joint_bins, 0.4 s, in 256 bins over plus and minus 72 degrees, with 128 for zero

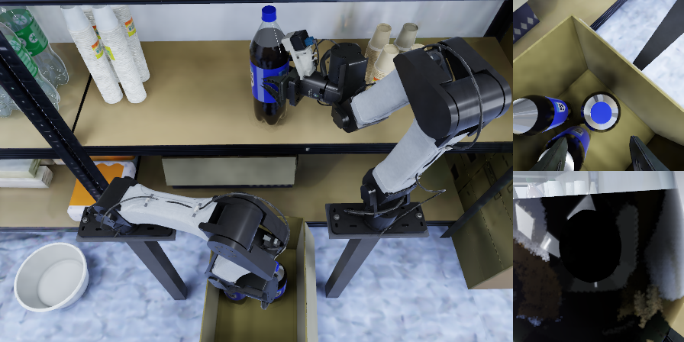R joints 21 82 19 54 -35 -3, 297 -49 763, 54 83 -12, 84 -55 -3, 77. L joints -112 162 47 44 -34 -58, -21 -33 354, 42 -45 -79, -74 -67 -1, 59. Camera -336 -18 1331, 54 1 -84, -1 -100 -1

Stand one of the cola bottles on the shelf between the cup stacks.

128 128 128 128 128 128 254 136 145 145 132 130 136 143
